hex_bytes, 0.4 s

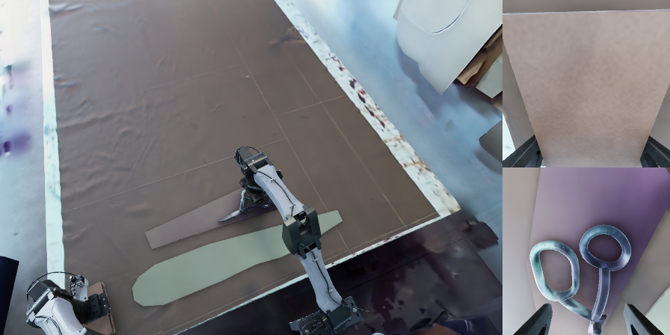R 11 995 449, -1 100 2, 51 2 -86, 69. L -501 1016 43, -1 100 -5, 88 3 47, 86. Camera 1063, 0 86 50, 100 0 0

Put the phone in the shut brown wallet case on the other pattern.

8008008008008008003E37B6A8E7C380C7F058523A
